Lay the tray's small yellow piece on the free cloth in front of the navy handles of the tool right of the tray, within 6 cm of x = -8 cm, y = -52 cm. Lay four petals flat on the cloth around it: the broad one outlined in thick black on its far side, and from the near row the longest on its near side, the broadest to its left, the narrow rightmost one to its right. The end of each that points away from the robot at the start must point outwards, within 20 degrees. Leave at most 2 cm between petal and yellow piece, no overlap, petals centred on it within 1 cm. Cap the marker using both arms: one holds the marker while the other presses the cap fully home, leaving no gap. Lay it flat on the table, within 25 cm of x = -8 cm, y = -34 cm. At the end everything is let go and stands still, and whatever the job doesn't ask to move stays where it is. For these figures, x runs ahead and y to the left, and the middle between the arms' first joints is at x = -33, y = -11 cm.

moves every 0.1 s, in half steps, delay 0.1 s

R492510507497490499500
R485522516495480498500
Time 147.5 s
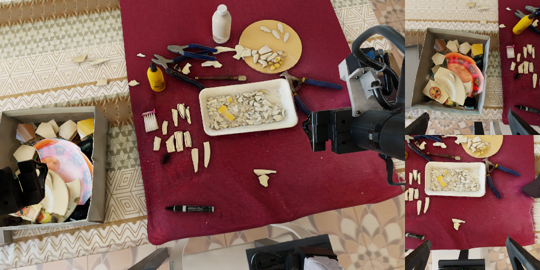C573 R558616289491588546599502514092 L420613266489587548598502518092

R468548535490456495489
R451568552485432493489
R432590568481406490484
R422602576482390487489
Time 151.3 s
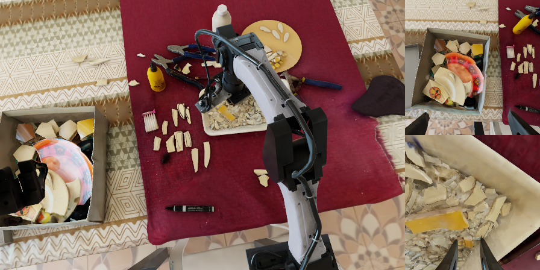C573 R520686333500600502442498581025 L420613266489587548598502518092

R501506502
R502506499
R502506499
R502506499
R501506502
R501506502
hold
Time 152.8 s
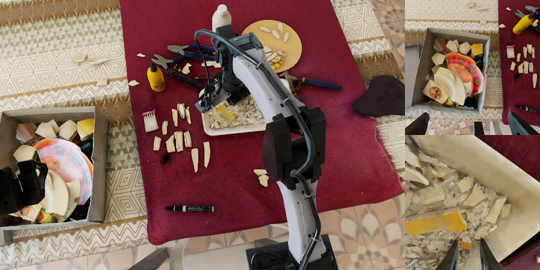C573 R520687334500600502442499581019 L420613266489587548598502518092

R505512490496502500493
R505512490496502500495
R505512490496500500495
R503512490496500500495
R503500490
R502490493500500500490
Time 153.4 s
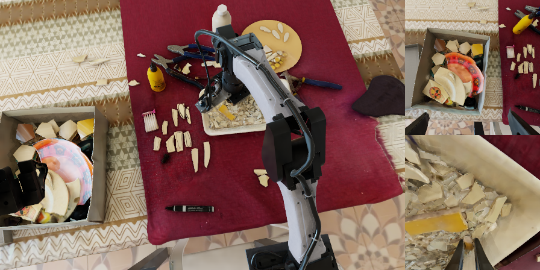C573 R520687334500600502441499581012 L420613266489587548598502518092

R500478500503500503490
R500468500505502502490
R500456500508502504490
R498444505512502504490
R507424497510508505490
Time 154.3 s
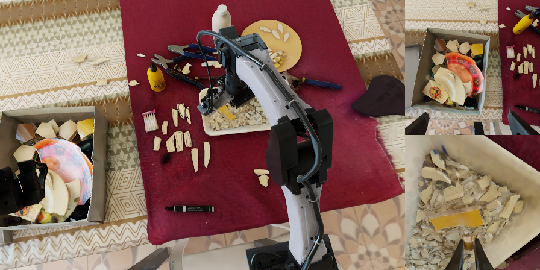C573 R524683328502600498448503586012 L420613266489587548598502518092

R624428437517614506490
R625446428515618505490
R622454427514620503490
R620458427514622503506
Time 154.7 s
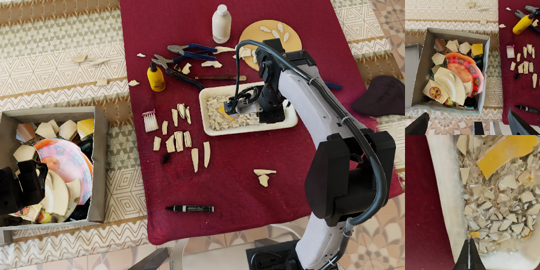C573 R545679314501600498499502600000 L420613266489587548598502518092

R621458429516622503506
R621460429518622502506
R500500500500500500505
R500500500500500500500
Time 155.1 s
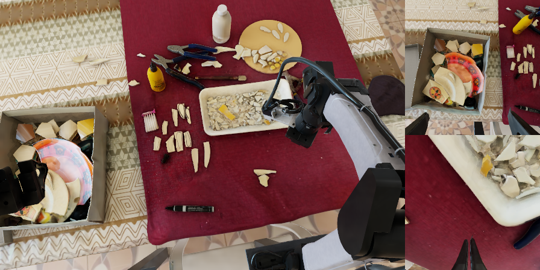C573 R565679300502600496553502585001 L420613266489587548598502518092

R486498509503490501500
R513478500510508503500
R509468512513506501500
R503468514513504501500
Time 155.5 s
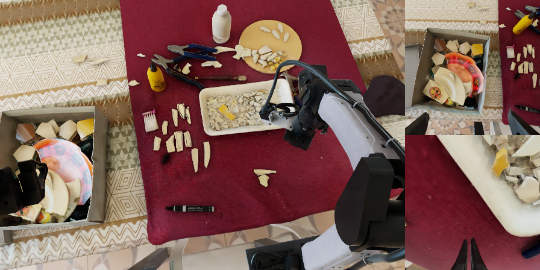C573 R563683299503600491549507587002 L420613266489587548598502518092

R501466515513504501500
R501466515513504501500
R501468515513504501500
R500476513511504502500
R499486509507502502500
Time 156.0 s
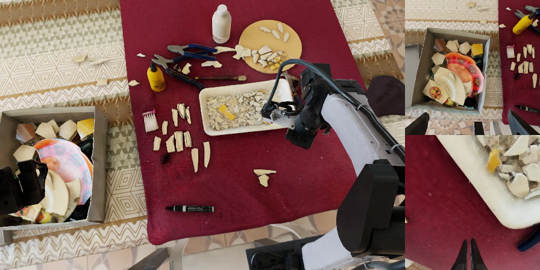C573 R564680300503600495550503587002 L420613266489587548598502518092

R498494507
R498498505
R498498505
R498498505
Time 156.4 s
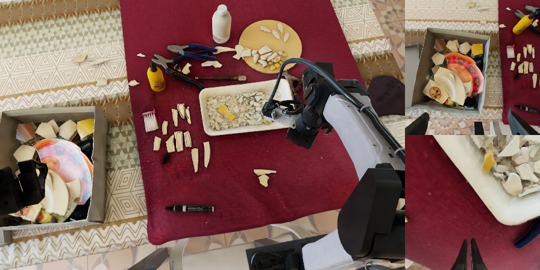C573 R564679300502600496550502586002 L420613266489587548598502518092

R500498504
R500498504
R495468508503506501505
R488440513503510503505
R454440549513538506513
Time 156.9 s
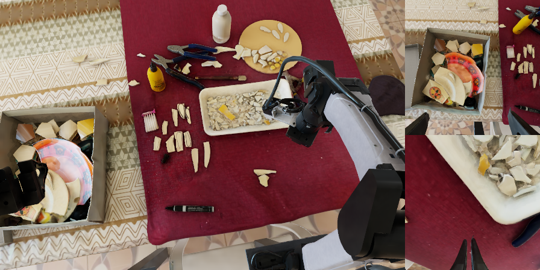C573 R564677301502600497552501585004 L420613266489587548598502518092

R420456583521564509512
R411498582516570509513
R419542569510570509508
R451576535498552507505
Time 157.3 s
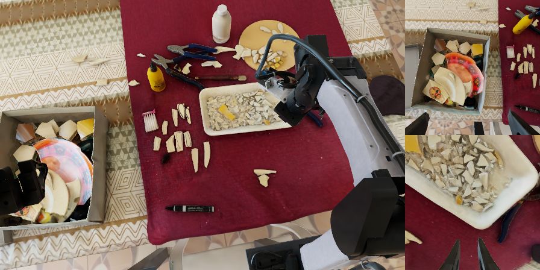C573 R553668315499599512571492570022 L420613266489587548598502518092

R473580512493536503500
R489562493489520500500
R495552481487510499500
R494542479486504497500
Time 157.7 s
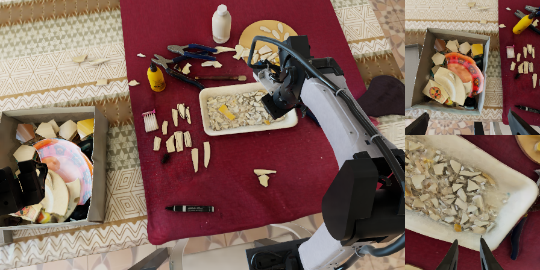C573 R549674321498599516583493555024 L420613266489587548598502518092

R494540479486502497500
R495538481488500496500
R497538480488498496500
R497534482488498496500
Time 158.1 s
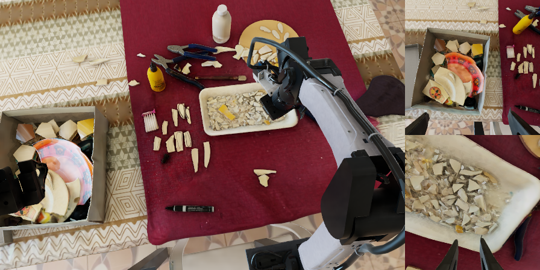C573 R548676320498599515584494553024 L420613266489587548598502518092

R500520489492500496500
R502508495
R503500497
R503500497
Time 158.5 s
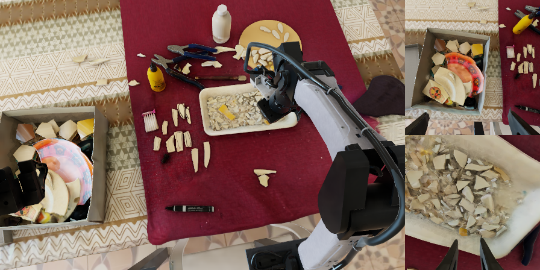C573 R548679319498599511584495554024 L420613266489587548598502518092

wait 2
R502506495508500505500
R501512491518500513500
R498506490521498518500
R497484497527498520500
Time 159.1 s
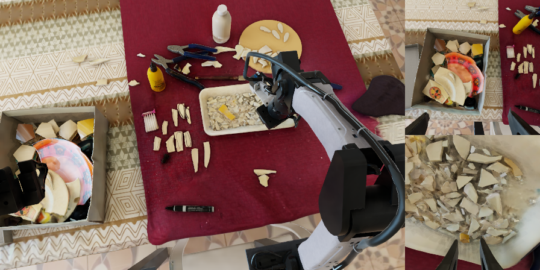C573 R548685316498599513584495553024 L420613266489587548598502518092

R498482505520498518500
R494490502509496512500
R493496505503496509500
R495500504503496507500
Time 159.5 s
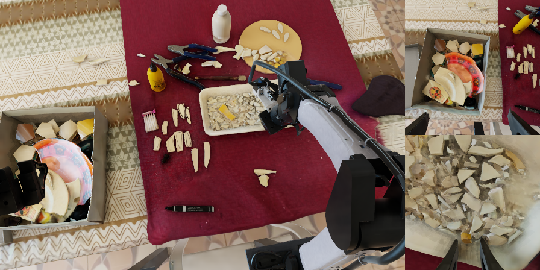C573 R548686315493598518585496552024 L420613266489587548598502518092

R495504504500496506500
R496508501500496506500
R497508503500496506500
R496508501500496506500
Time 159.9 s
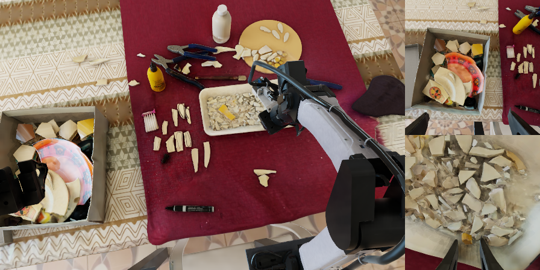C573 R548686315493598519585497552024 L420613266489587548598502518092

R498508501500496504500
R498506501500496504500
R498506501500496504500
R498506501500496504500
R498506501
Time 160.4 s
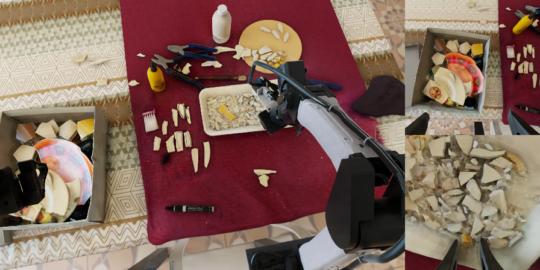C573 R548686315492598519585497553024 L420613266489587548598502518092

R499504498
hold
hold
hold
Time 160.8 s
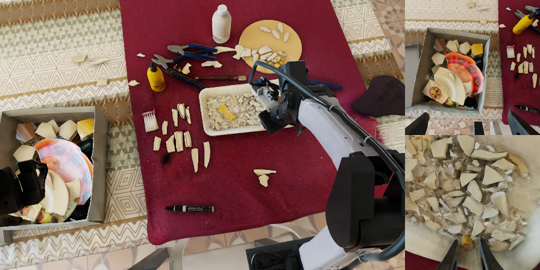C573 R548686316490598519584498554024 L420613266489587548598502518092

hold
R499504496
R496506495498500501500
R498506494
R498506494
R498506494496500501481
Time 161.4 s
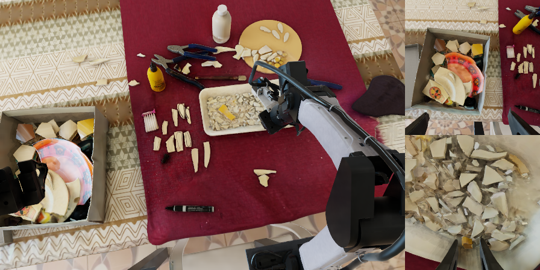C573 R548687316490598519584498554024 L420613266489587548598502518092

R498506494496502501481
R497504497498502501493
R499504496497502499495
R499504496497502499495
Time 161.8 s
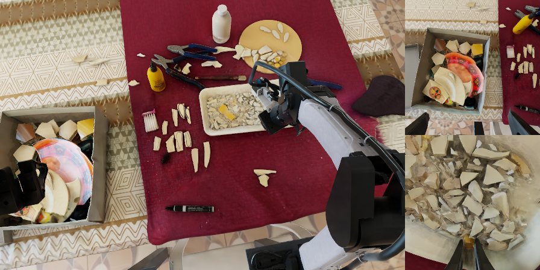C573 R548687316490598519584499554012 L420613266489587548598502518092

R499504496497502499495
R499494498500500500490
R499484503504500500490
R498470507509500501490
R499456509513500500490
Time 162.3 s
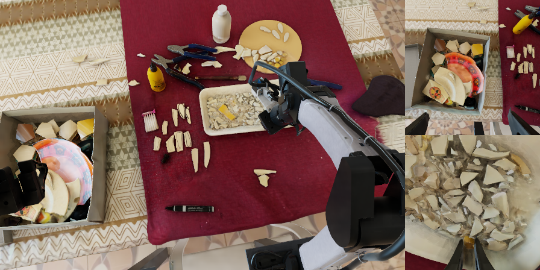C573 R548687315490598519584499554012 L420613266489587548598502518092

R498438511517500500490
R497420516524500502490
R515410507519506499490
R530408495514510497490
R563428474504518492490
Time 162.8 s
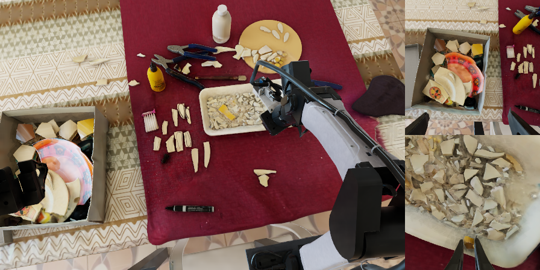C573 R548682313490598519584499554012 L420614266489587548598502518092

R592442466501526487490
R617458448494532485490
R630472430489534481490
R636470424484534480490
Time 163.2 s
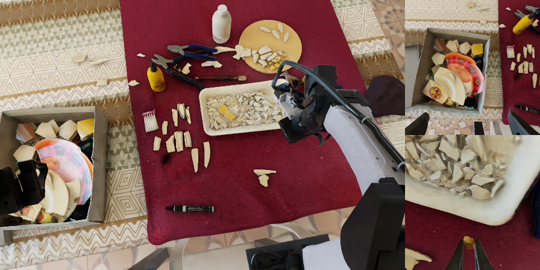C573 R562679303494599510591502541012 L420614266489587548598502518092

R638466423484532480490
R626468436489526481490
R614478445491522482490
R580498464496512484490
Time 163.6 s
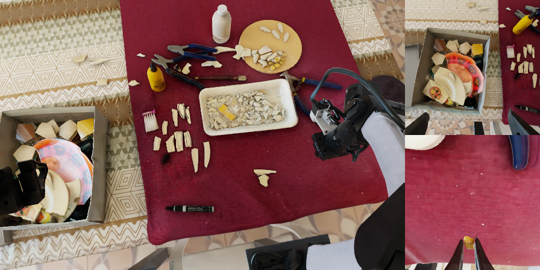C573 R582680288499600494598502520012 L420614266489587548598502518092

R556516477497504486490
R531526493500498489490
R523528504503496490490
R520510508505496490490
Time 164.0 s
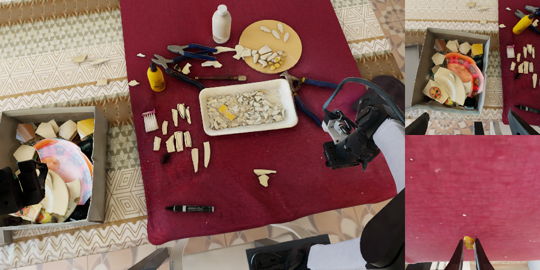C573 R588685283500599489599501515012 L420614266489587548598502518092

R518494508505498490490
R519486512507498489490
R520484514507498491490
R520484514507498491490
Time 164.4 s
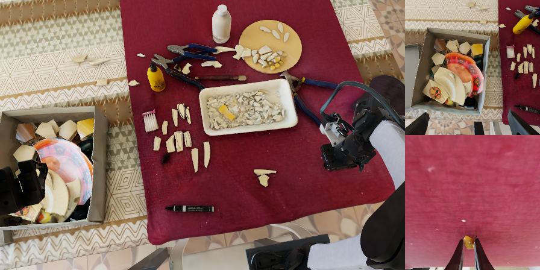C573 R588687282501599488599501515012 L420614266489587548598502518092

R518484515507498491490
R518484513507498491490
R513484512506498493490
R510486509507498495490
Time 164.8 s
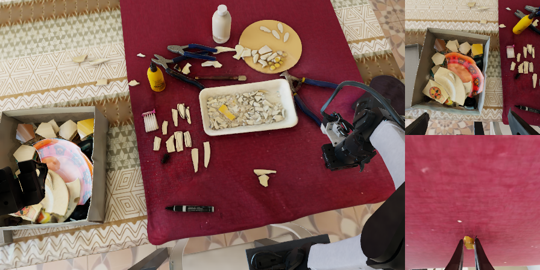C573 R589687282503599488599499516012 L420614266489587548598502518092

R506486511507500495490
R504486511506500498490
R503490507
R500494506
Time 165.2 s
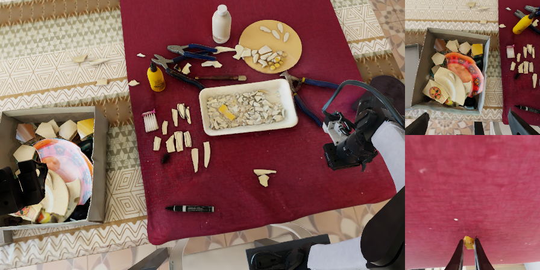C573 R590686283505599490599497517012 L420614266489587548598502518092

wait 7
R497500503
R496500506
R494508502498498501490
R494518496493500503490
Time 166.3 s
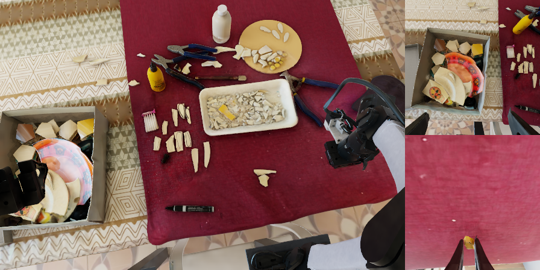C573 R591685284505600492599496517012 L420614266489587548598502518092

R492526490489500504490
R491534488487500505490
R491536488485500506490
R491534488488500507490
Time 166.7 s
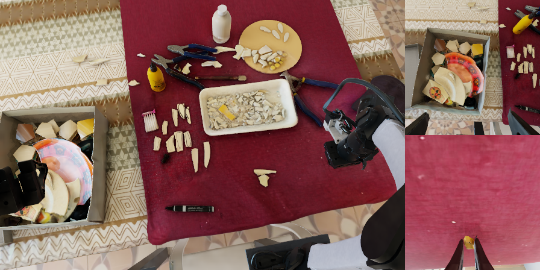C573 R591686284505599490599497517011 L420614266489587548598502518092

R492526490489500506514
R493520492493500503512
R493518494493500503509
R493518492493500503500
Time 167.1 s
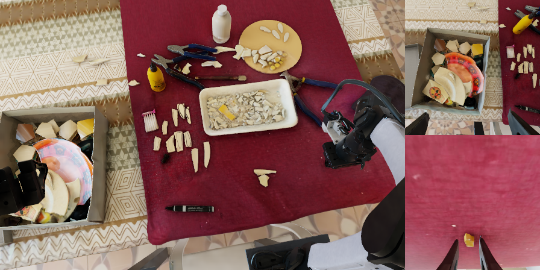C573 R591688284504599488599498517023 L420614266489587548598502518092

R493518492493500503500
R493518492493500503500
R495504498498500501500
R498486505506500498500
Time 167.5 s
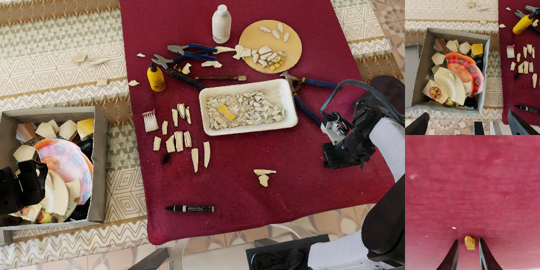C573 R591689283503599487599499517023 L420614266489587548598502518092

R501474508511500496500
R502462512515500494500
R503452514518500491500
R503450514518500491500
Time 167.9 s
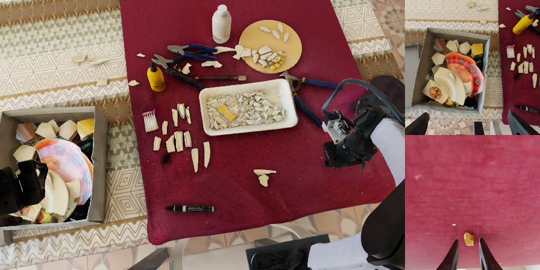C573 R591686284505599490599497517023 L420614266489587548598502518092

R493426511513496495500
R484402508509494497500
R441418520512476498506
R402448530514458497506
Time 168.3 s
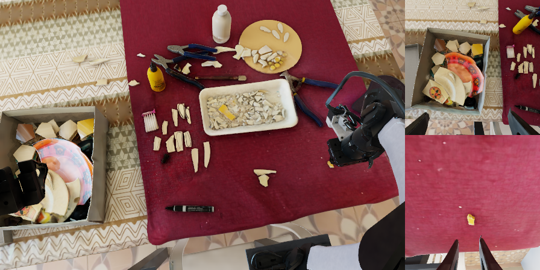C573 R589676285506600494598495520024 L420614266489587548598502518092

R364482525508444499510
R350500515503440501507
R345508507501438502509
R345508509501438504506
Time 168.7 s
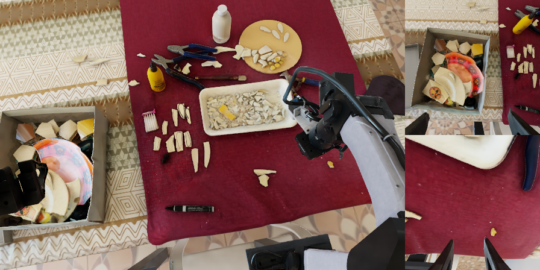C573 R566672291508600500587493550036 L420614266489587548598502518092

R347508512501440504509
R346510517500438506507
R343508524500438506510
R341506527503436507507
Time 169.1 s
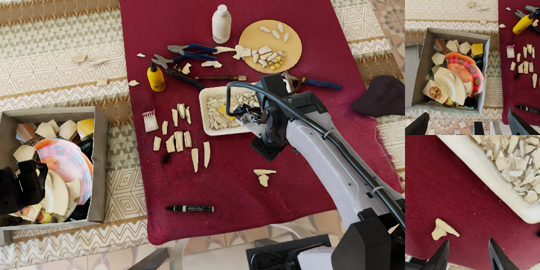C573 R536673293507600503560494580050 L420614266489587548598502518092

R340504528503434507509
R341506525500434506506
R341506525498432507509
R343508520498432505507
